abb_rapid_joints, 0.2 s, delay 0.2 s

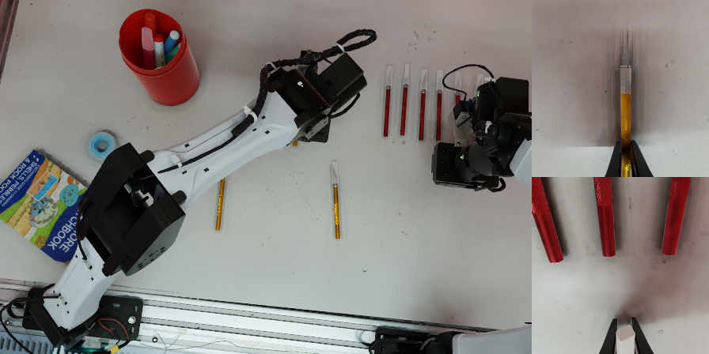R joints -1 105 65 -50 0 -1, 316 -308 13, 0 1 -100, -1 -100 -1, 11. L joints -45 137 114 -55 -9 -42, 382 -33 19, 25 -2 -97, -3 -100 2, 7. Camera 140 4 746, 18 2 -98, 11 -99 0
T_ROB_R: MoveAbsJ [-0.9,105.1,64.9,-49.7,-0.5,-0.5], vmax, fine, tool0;
T_ROB_R: g_MoveTo 11.4;
T_ROB_L: MoveAbsJ [-44.6,136.7,113.5,-55.4,-9.3,-41.8], vmax, fine, tool0;
T_ROB_L: g_MoveTo 7.0;

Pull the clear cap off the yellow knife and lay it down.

T_ROB_R: MoveAbsJ [-0.2,104.8,63.7,-50.3,0.0,-0.1], vmax, fine, tool0;
T_ROB_R: g_MoveTo 0.0;
T_ROB_L: MoveAbsJ [-44.4,137.4,114.3,-55.7,-11.9,-43.1], vmax, fine, tool0;
T_ROB_L: g_MoveTo 0.0;
